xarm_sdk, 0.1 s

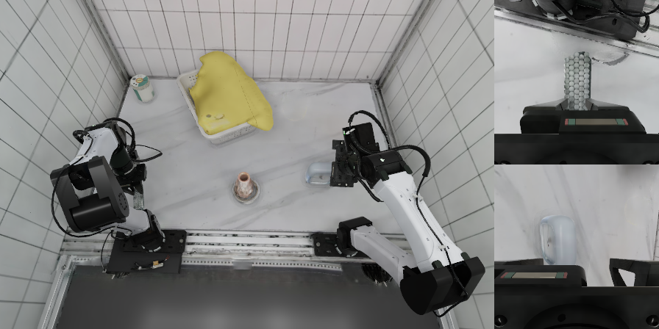R 213 -256 177, 52 7 -85, 85 -3 52, 85. L 140 366 91, -24 -6 -97, -24 97 0, 21. Camera -200 3 887, 49 1 -87, 2 -100 0
right.set_servo_cartesian([212.9, -255.7, 176.9, 148.5, -4.6, 90.7])
right.set_gripper_position(760)
left.set_servo_cartesian([140.5, 365.8, 91.5, 179.9, -14.3, -166.3])
left.set_gripper_position(189)

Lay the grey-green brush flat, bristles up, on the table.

right.set_servo_cartesian([212.8, -255.7, 176.7, 148.5, -4.6, 90.7])
right.set_gripper_position(762)
left.set_servo_cartesian([204.1, 305.0, 77.7, 180.2, -12.8, -177.3])
left.set_gripper_position(0)
